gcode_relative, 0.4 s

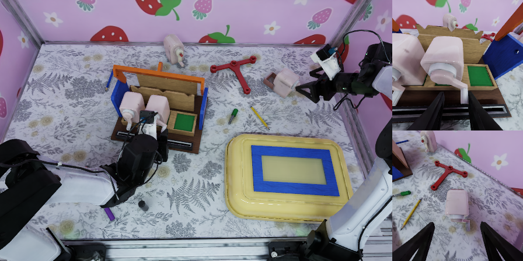R 493 -380 101, 57 55 -62, 70 -71 1, 80. L 334 86 58, 87 -22 -45, -20 -98 8, 39. Camera 0 -3 696, 47 -3 -88, -2 -100 3

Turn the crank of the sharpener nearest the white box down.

T1 G91 G1 X0.0 Y0.0 Z0.0 A0.0 B0.0 C0.0 S78.6
T2 G91 G1 X1.7 Y9.3 Z-2.4 A0.3 B0.1 C-0.1 S38.1
